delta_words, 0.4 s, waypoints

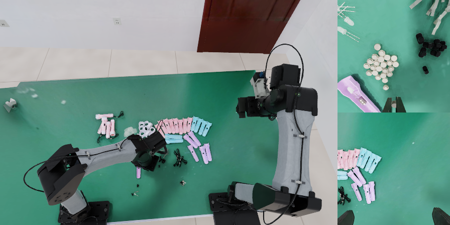R 300 585 375, -4 89 45, 100 2 5, 92. L -92 860 250, 6 100 4, 92 -4 -39, 6. Camera 900, 0 85 52, 100 0 0

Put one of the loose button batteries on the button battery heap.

R right 0 L right 27 up 5 away 43 tipaway 2 cw 22 tipleft 1 close 4
